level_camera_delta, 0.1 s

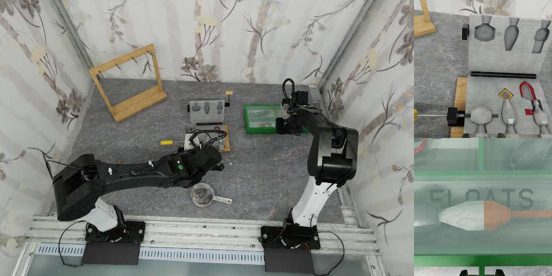R 340 852 569, -1 93 36, 100 0 3, 20. L -31 735 440, 2 42 91, 100 -10 2, 20. Camera 903, 1 85 53, 100 -1 0

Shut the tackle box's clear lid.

R499498499499500500480 L500498500501500500480
